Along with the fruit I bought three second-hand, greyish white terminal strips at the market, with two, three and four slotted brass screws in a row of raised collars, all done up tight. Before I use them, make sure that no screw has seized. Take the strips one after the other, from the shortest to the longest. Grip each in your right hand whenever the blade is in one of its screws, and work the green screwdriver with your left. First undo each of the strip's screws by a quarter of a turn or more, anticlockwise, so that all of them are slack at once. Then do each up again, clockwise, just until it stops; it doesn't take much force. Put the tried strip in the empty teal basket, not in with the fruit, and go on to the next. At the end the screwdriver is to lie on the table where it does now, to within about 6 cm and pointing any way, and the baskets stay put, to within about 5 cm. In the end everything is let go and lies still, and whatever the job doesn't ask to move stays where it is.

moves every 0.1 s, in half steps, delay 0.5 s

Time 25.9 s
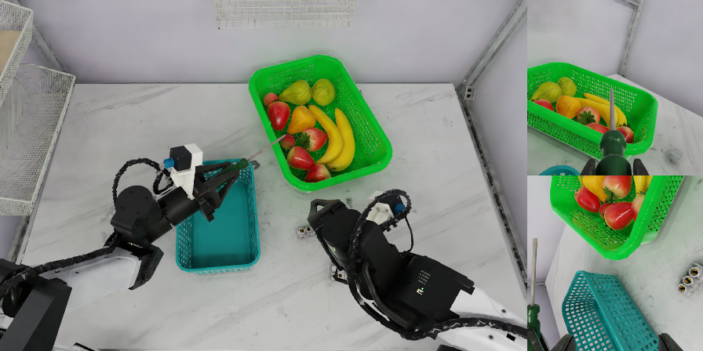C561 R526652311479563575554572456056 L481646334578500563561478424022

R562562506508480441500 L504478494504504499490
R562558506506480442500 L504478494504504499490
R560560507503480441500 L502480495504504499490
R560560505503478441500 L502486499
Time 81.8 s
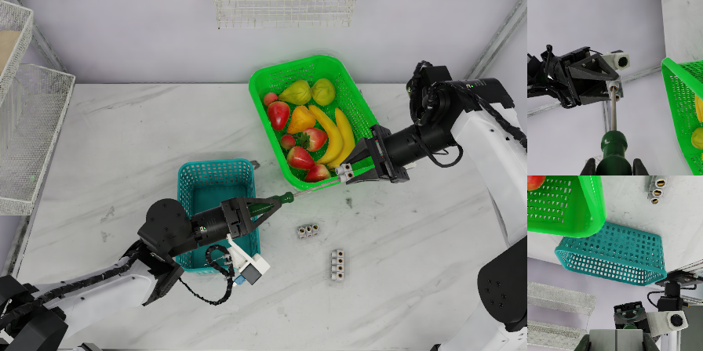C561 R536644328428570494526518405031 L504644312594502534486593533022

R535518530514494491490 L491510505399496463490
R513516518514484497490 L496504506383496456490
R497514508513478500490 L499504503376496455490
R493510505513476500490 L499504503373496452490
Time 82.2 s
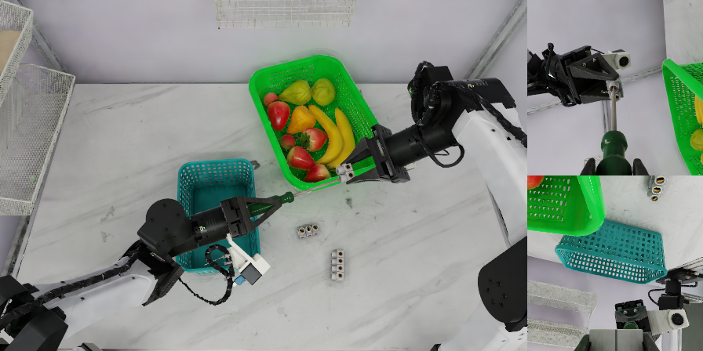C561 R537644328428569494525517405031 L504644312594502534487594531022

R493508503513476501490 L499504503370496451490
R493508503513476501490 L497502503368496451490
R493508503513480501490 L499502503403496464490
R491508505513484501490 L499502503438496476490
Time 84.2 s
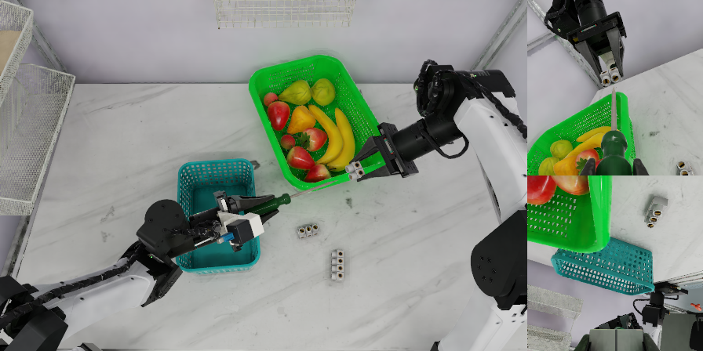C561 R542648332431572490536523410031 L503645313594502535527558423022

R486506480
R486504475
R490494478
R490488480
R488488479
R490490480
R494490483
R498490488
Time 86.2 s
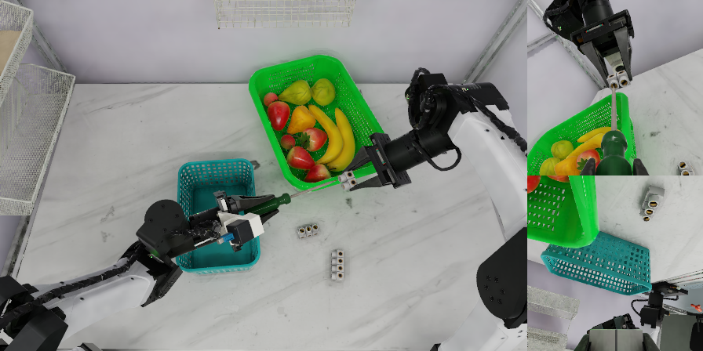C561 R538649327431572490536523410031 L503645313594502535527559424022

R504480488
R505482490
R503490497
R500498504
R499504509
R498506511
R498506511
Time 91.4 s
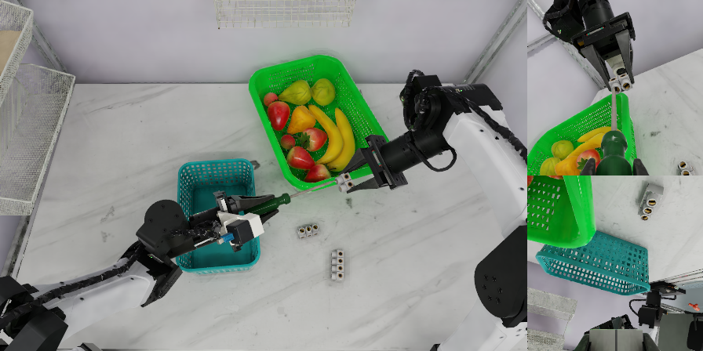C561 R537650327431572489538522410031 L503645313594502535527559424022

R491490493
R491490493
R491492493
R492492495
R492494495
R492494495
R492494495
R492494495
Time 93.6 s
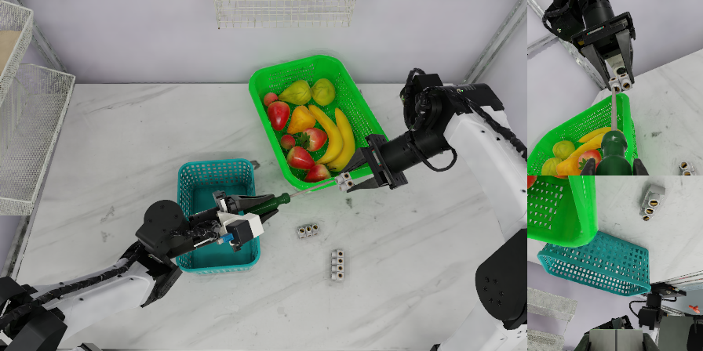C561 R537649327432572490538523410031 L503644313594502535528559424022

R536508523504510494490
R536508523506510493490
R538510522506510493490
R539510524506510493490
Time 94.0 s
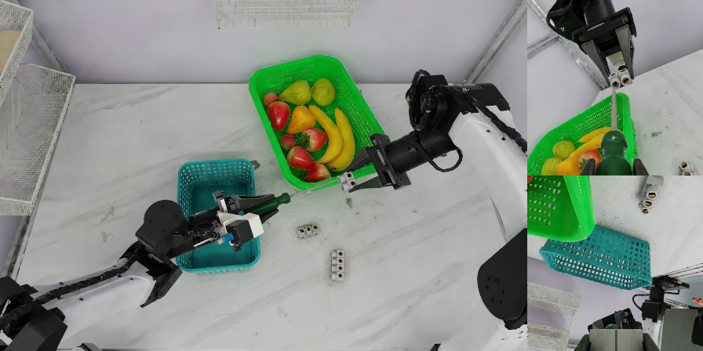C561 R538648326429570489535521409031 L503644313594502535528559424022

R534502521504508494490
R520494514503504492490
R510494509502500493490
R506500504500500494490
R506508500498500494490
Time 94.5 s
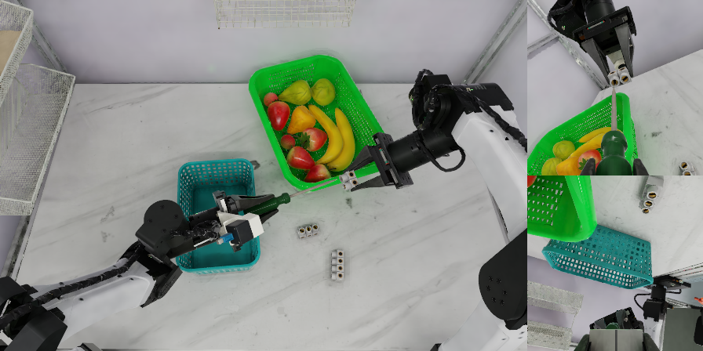C561 R540647327428569492532522408031 L503644313594502535528559424022

R506514498495500493490
R506514498495500493490
R506514500495500493490
R506512500496500495490
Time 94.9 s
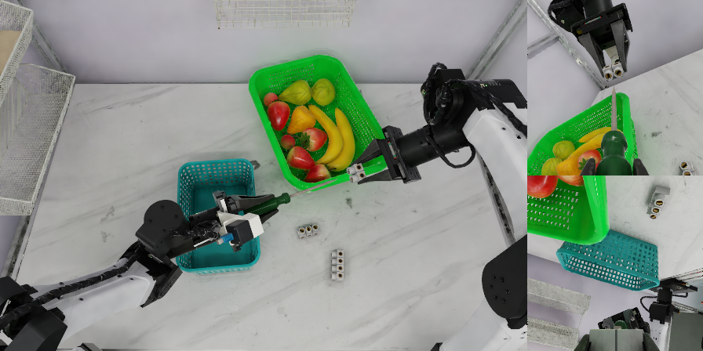C561 R542645329429570495530525408031 L503644313594502535528559424022

R504510500
R501508502
R501506502
R499506503
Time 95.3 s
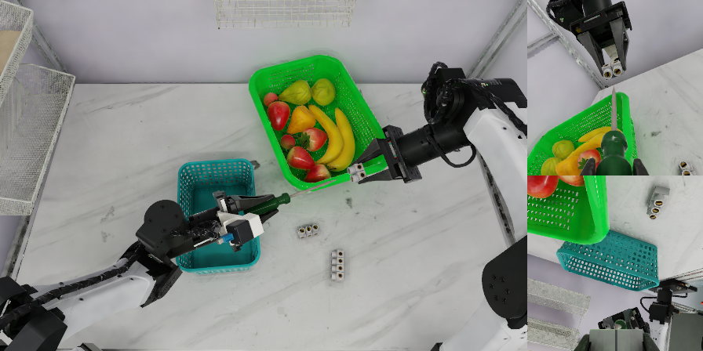C561 R542645329429570495530524408031 L503645313594502535527559424022

R499504503
hold
hold
hold
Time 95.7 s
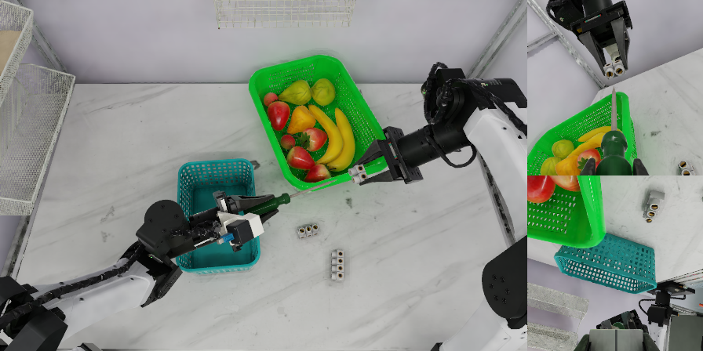C561 R543646329430572495531523408031 L503645313594502535527559424022

hold
hold
R492504497
R485506495
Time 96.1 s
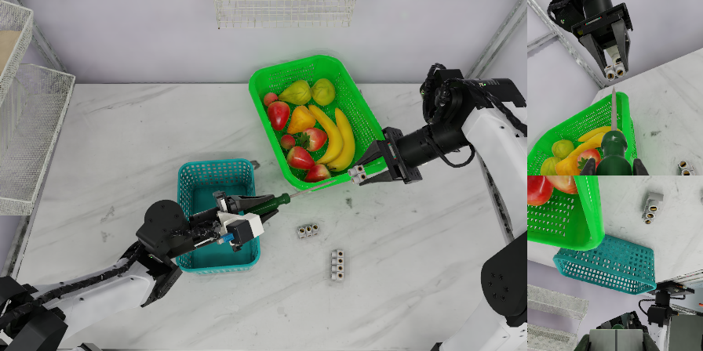C561 R543646329431572494531522408031 L503645313594502535527559424022

R483508494
R479510491
R481508490
R481504490
R483500489
R485496489507500502490
R488492492507500502490
R493490494507500502490
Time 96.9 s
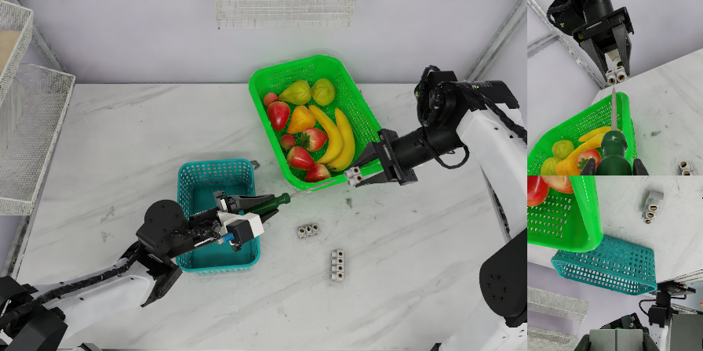C561 R541649329431572493531520407031 L503645313594502535527559424022

R496490495507500502490
R495490493
R495490491
R496490491
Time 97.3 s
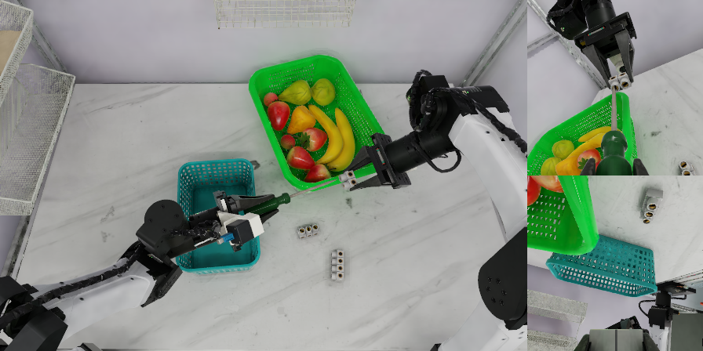C561 R539650328431572492531519407031 L503645313594502535527559424022

R497490493
R497492497
hold
hold
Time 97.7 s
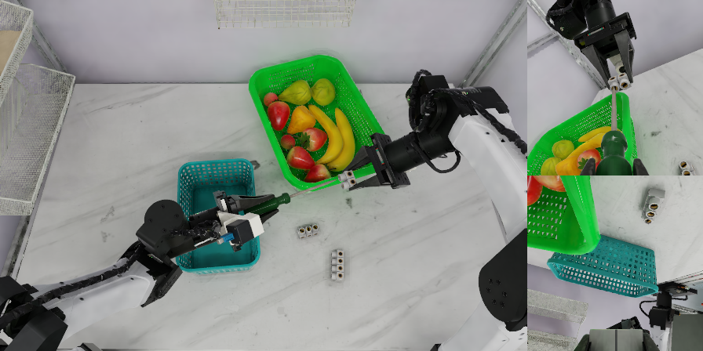C561 R539650328431572493530520407031 L503645313594502535527559424022

hold
hold
hold
R502492495
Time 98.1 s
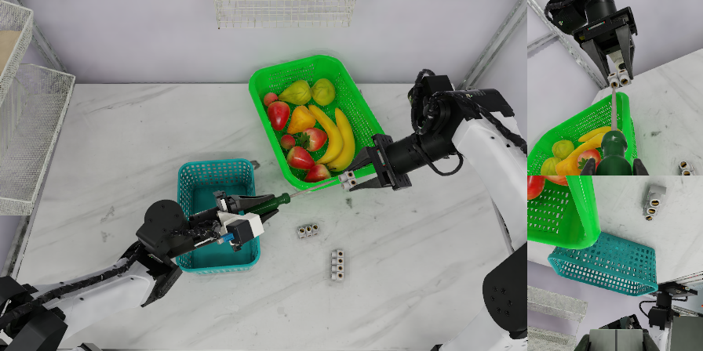C561 R538648327431572495531523408031 L503645313594502535527559424022

R506482487
R504482488
R505484490
R501492497
R501500504
R499506509
R498508511
R497508510
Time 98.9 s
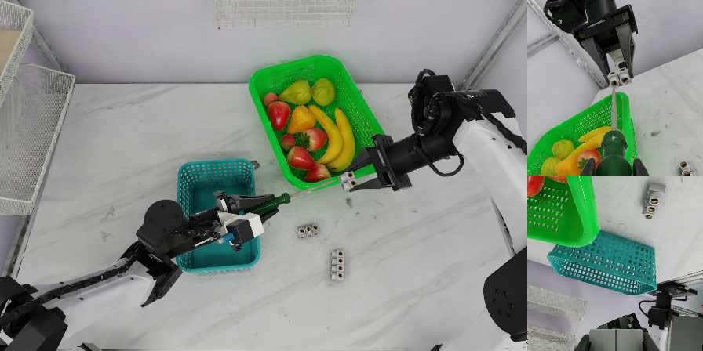C561 R538647326431572495531523408031 L503645313594502535527559424022

R499508509
R499508509
R499508509
R499508509
R498508507
R498506507
R498502507
R500498506
R500496504
R498496501
hold
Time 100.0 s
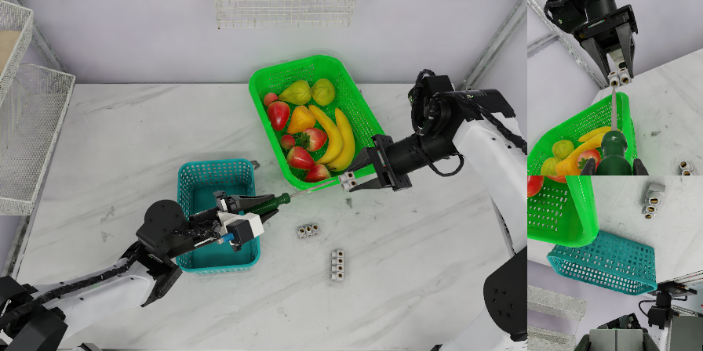C561 R538649327431572494531522407031 L503645313594502535527559424022

hold
R495500498500498500490
R490500495500496500490
R485500493500494500490
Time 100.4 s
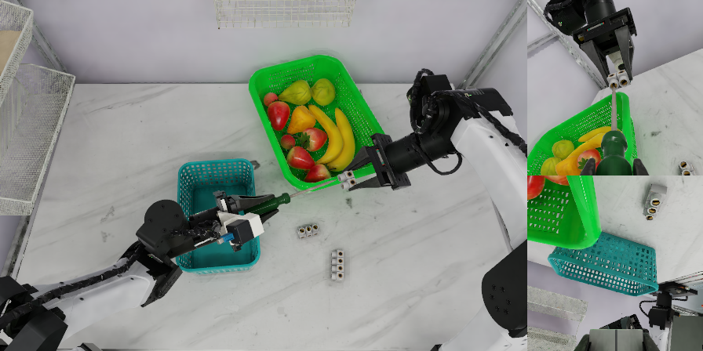C561 R538649327431572494531522407031 L503645313594502535527559424022

R482500492500494500490
R488500492
R494500496
hold
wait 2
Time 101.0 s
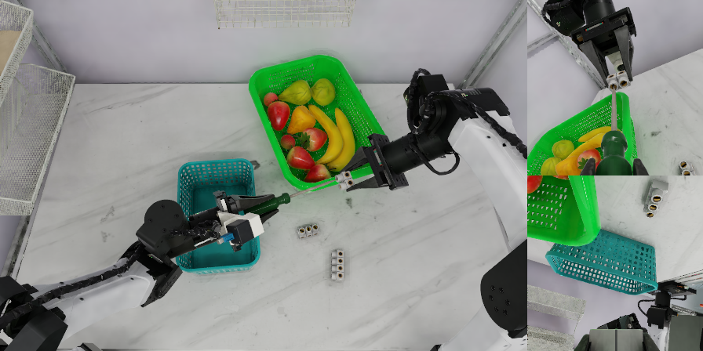C561 R537648327430572493532523408031 L503645313594502535527559424022

R498500501 L500500500545500517490
R498498501 L500500500590500534490
R499496503 L500500500605500541490
R498496501 L500500500603500540490
R500498500 L500500500573502528490
R502500499 L499500498546502519490
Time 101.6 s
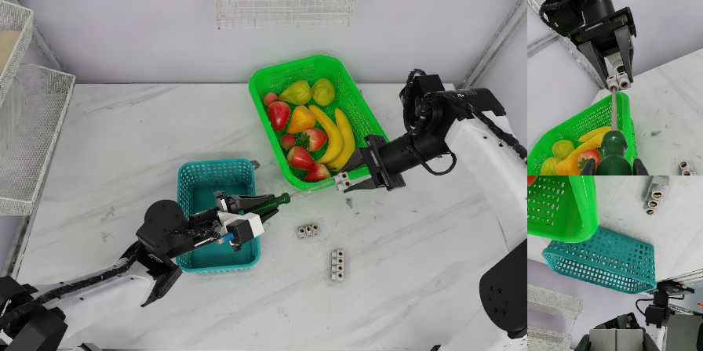C561 R536648326430572493533523409031 L503645313593502535527560425022

R511502502496504500490 L501500497523502510490
R521504505495508498490 L500502496510502505490
R526504505493510498490 L500502496505504502490
R528504507493510498490 L500502496501504502490
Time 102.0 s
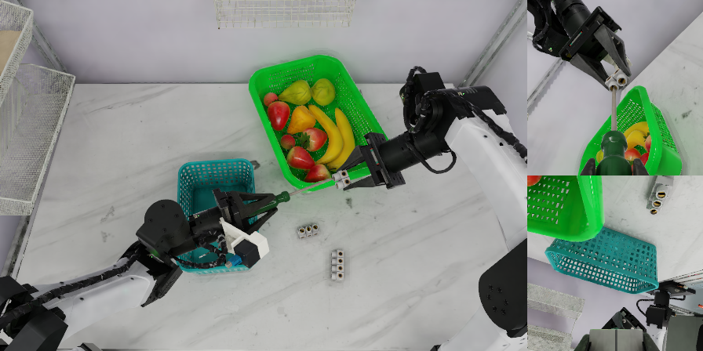C561 R535647327430571494533525409031 L503645313593503537514590459022

R533504509493512498490 L500502496500504500490
R538506509493512498490 L500504494497504499490
R542506510492514497490 L499504492496504500490
R545506513494514496490 L497506493495504498490
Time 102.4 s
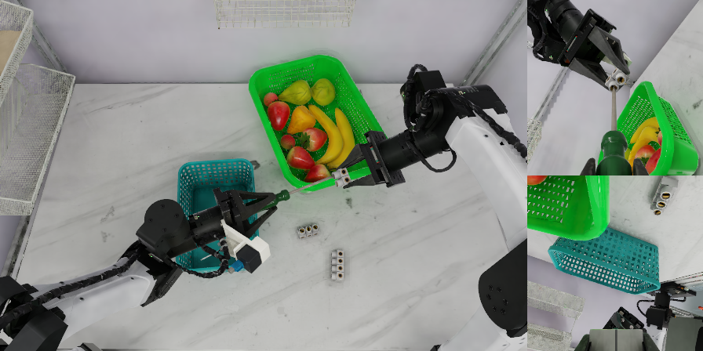C561 R535647328430571494534526409031 L503644314593503537512593464022

R544506514496514495490 L497504493
R540508515498512494490 L495506493
R538508516500512494490 L495506493
R538510516501510491490 L495508493
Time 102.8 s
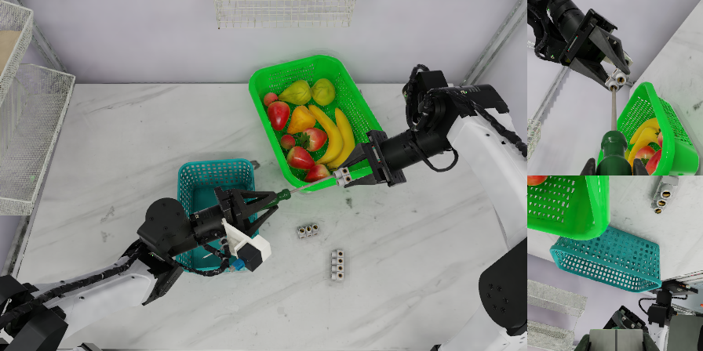C561 R536647328429570494532525409031 L503644314593503537512592463022

R538512516501510491490 L495508493
R538512516501510491490 L495508493
R526510512501508491490 L496508495
R500506500 L497504499
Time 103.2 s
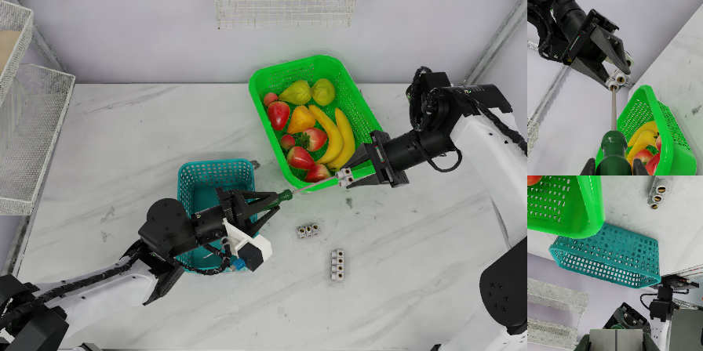C561 R537646327428569493530523408031 L504644314593502536513591461022

R487502494
R487500494
R490498495
R495498498
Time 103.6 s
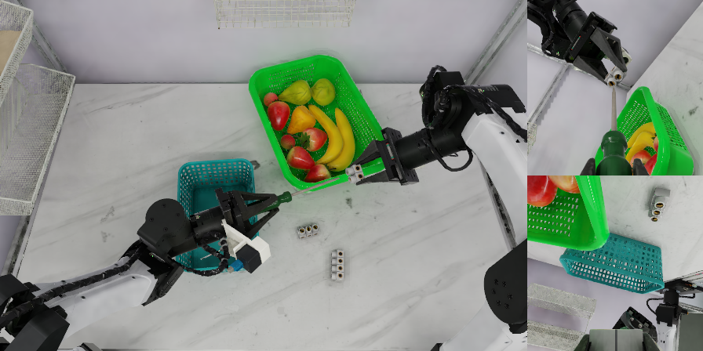C561 R544647330430571499524522406031 L503645312594503534512591461022

hold
hold
hold
R488504502503490497490 L471500515498488501490
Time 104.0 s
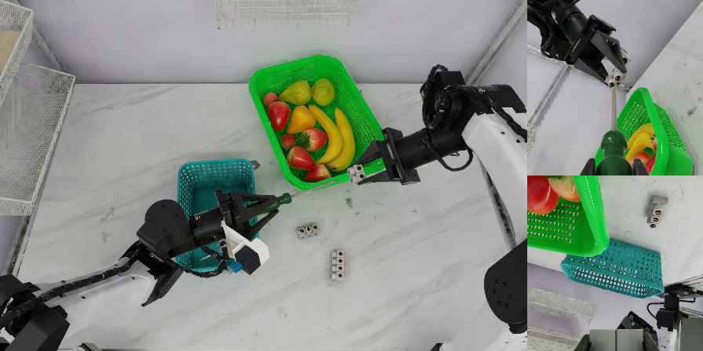C561 R543648330431572498526522406031 L503645312594502534512591461022

R477508507503480492490 L444500527498480501490
R469514509506472487490 L422496536497474499490
R480514503504476488490 L437486526501480497490
R483516496504476488490 L441482524500482496490
R483514494505474485490 L437486526499480496490
R475516497506470483490 L422486531497476497490
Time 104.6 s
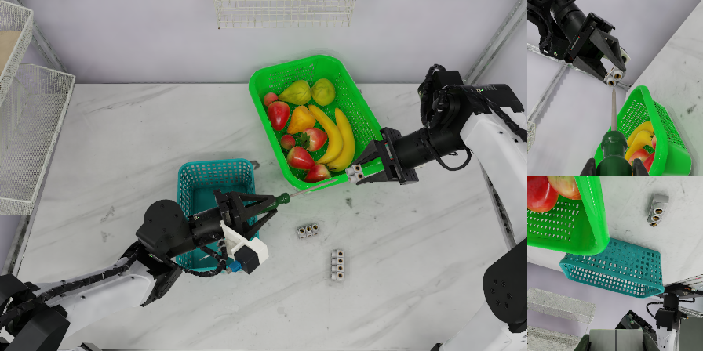C561 R541648331431573497529523407031 L500647314593504537512591460022

R481516494505474485490 L442484522499482496490
R481518488503474486490 L444486521496482495490
R480518486505474485490 L440496523494482496490
R472518487507470485490 L423496529492478495490
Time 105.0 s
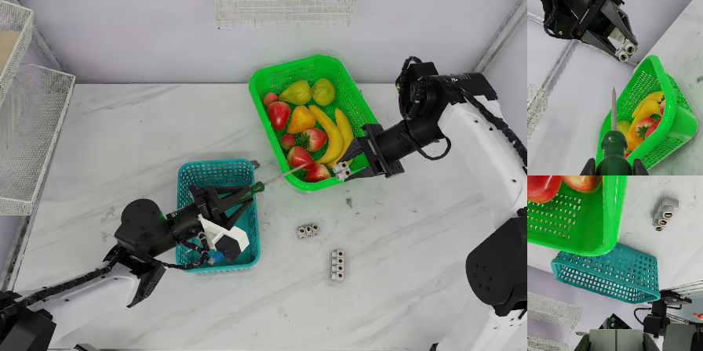C561 R536649333436576491540524412031 L488647320587504549518591462022

R476514488506474487490 L441492520494484496490
R474516482505474485490 L445490519494486496490
R473518478507474485490 L443494519493486494490
R466518477509470484490 L429496527493480494490
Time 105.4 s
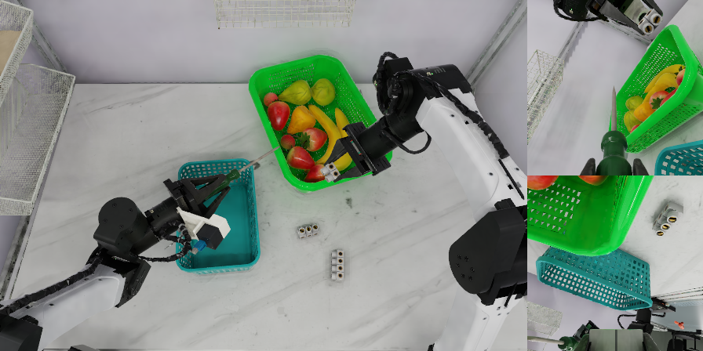C561 R530651333442580486553524418031 L477646325580503560523591465022

R471516479506474487490 L447496518493486494490
R467516476508474486490 L449496517493486494490
R463518469508474486490 L444496521493484494490
R454518464509472484490 L428496529495480493490
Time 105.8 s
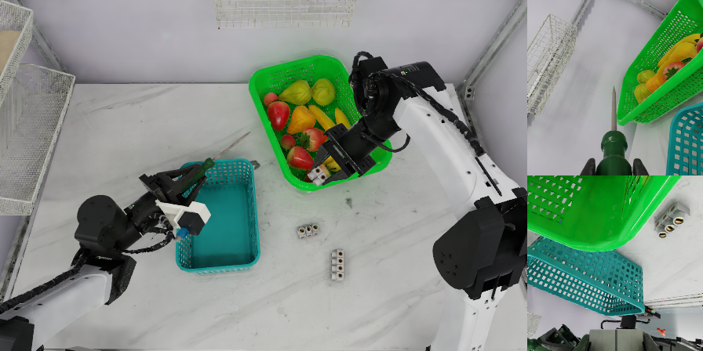C561 R524653332448583482563524426031 L467645330573502569528591468022

R461516470508476488490 L447496524496486495490
R459516471510476488490 L447494529496486495490
R456518469512476487490 L444486532498484494490
R446520465514472486490 L428482540500480494490
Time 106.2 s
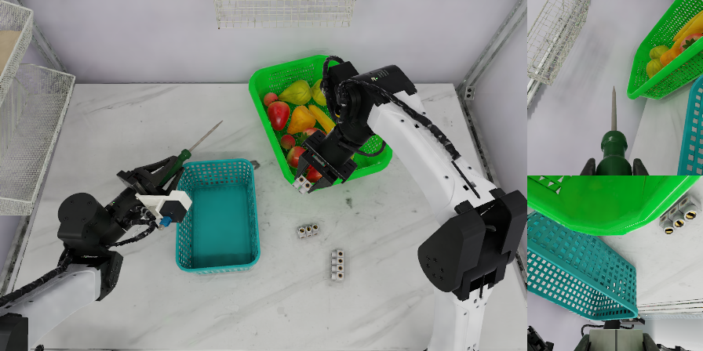C561 R517655328455587479573523436031 L456645335564502577533590470022

R456518474511478489490 L444482534500484494490
R455516470512478491490 L445484536500484494490
R456514469514480491490 L438480538502482493490
R448514464515478490490 L421478547502476493490
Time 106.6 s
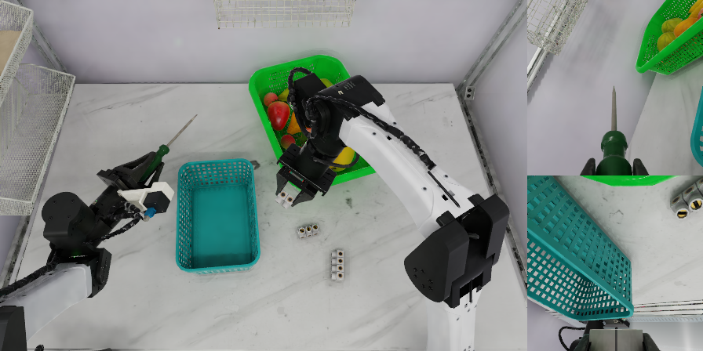C561 R507656320463590476583520448031 L444647339553504585537588472022

R457512471512484491490 L437476537502480495490
R452514469512484491490 L466476523505488496490
R454516468512486491490 L490478514503496497490
R445516463514484491490 L498480511
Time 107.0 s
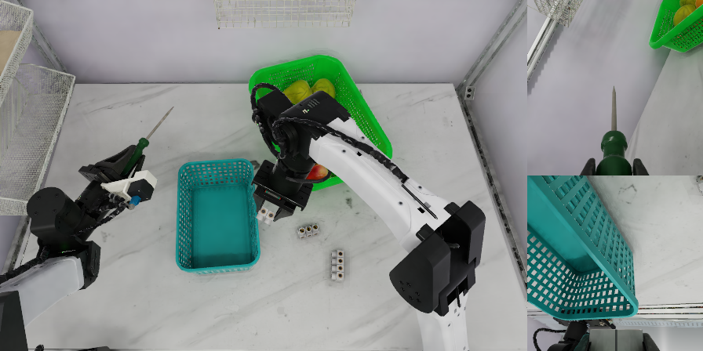C561 R498658314470592475590519460031 L435647343546505589541588474022

R457512471512486493490 L498478511
R456530485511488494490 L500478511
R458548501510492492490 L499480509
R453560511510492492490 L498486507
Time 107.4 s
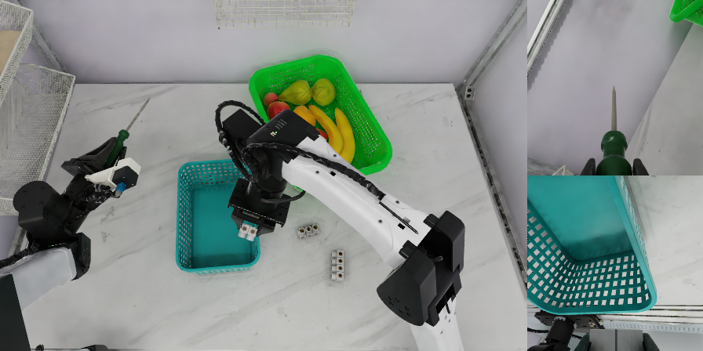C561 R489660306475594477594518472031 L426647347537505593544587478022

R459574522509496495490 L501494504
R467578525507498497490
R472578534506500500490
R483562530
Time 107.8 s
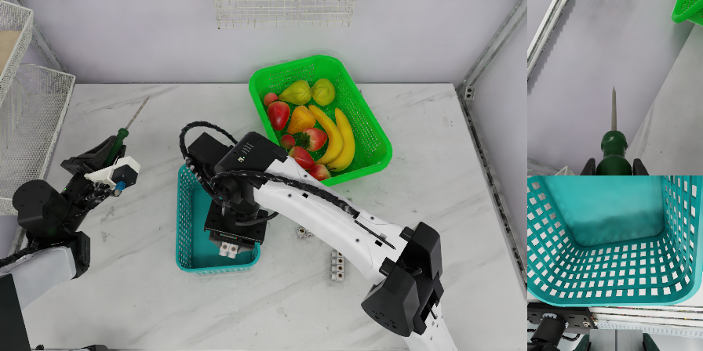C561 R480662299480595478597517482031 L426646348537504593545587479022

R492568524
R497562520
R498560518 L500496500
R499556515 L500496500
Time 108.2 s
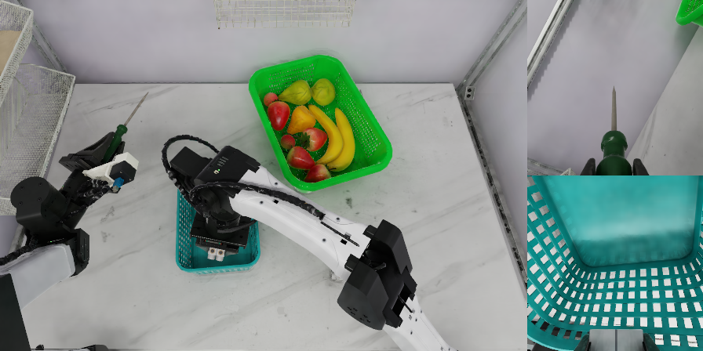C561 R473674301482596479598516485031 L426645348537503593546586479022

R503552514 L500496500
R505544513
R507540512
R506538511
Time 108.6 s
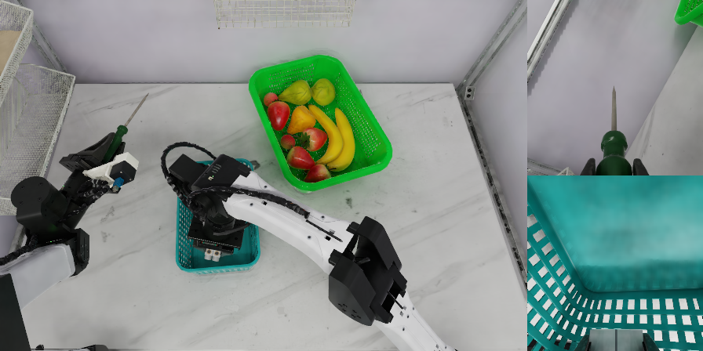C561 R471682302482596480598516485031 L426645348537504593546586478022

R510538509502500495490
R510538509502500495490
R511538507502500495490
R511532507502500495490
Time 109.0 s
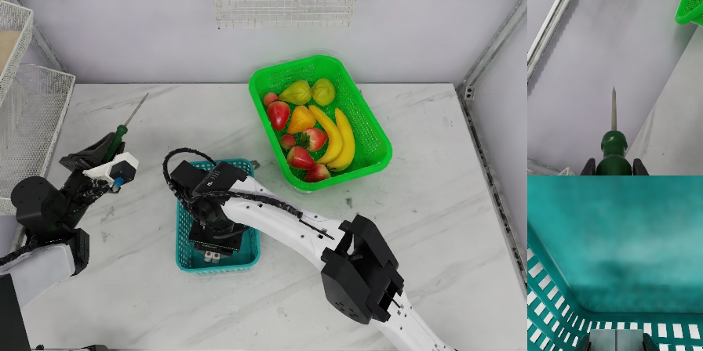C561 R470687303481596480598516485031 L426645348537504593546586478022

R511526507502500495490
R512520508
R512518508502502495490
R513520506502500493490
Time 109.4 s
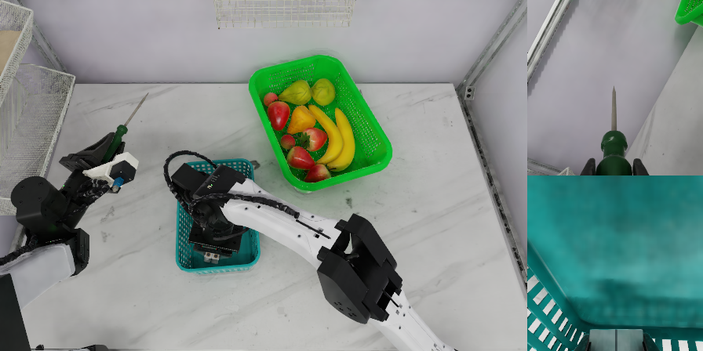C561 R470690303481596480598516485031 L426645348537504593546586478022

R512516504
R510512505
R508504503
R503500503
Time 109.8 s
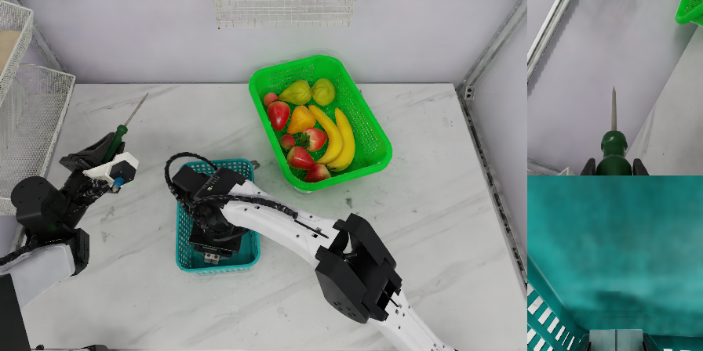C561 R469691304481596481598516485031 L426645348537504593546586478022

hold
hold
hold
hold
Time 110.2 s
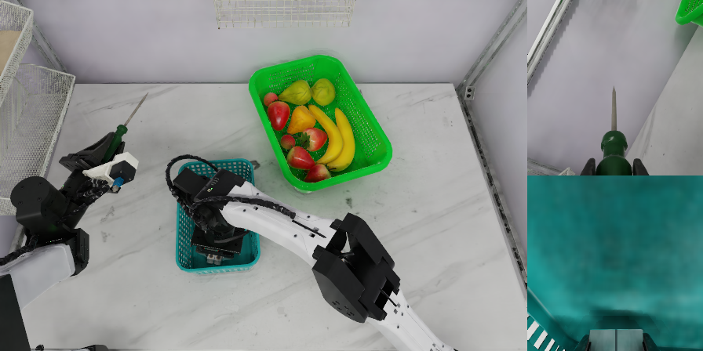C561 R471694304483597481598514485031 L426645348537503593546586479022

hold
hold
R500498500501500502514
R498498501501500502512
R498498501501500502511
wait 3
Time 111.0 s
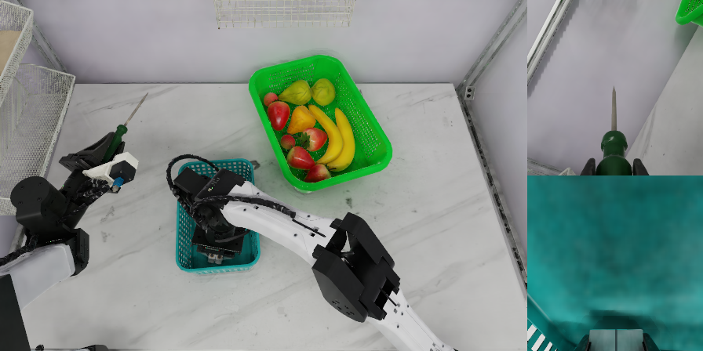C561 R471694304484597481598514486031 L426645348537503593546586479022

R503452497
R504404494
R513362484
R524336474
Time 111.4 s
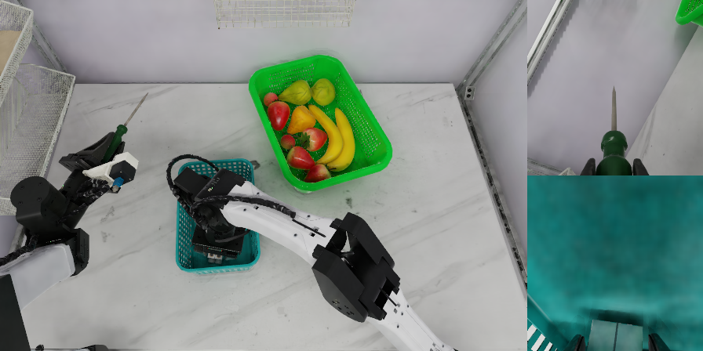C561 R471694304484597481598513486043 L426645348537503593546586479022

R549338460508498503500
R564344454512496504500
R572384471526492505500
R575428489536486504500
R569466508544482505530
R554482529554480507530
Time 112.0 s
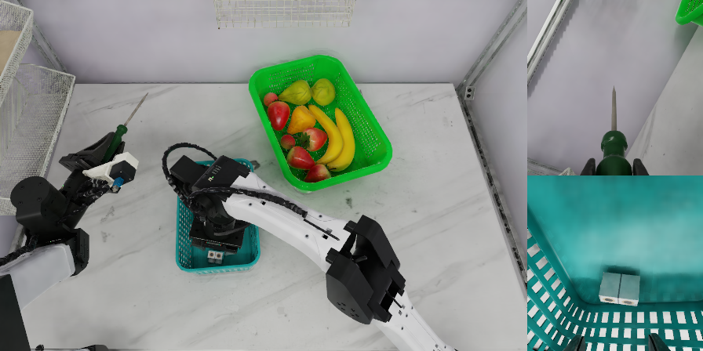C561 R473677303483597482598515486043 L426645348537503593546586479022

R545484541560480512515
R542480550565482514500
R542482555567484513500
R542486559569484513500
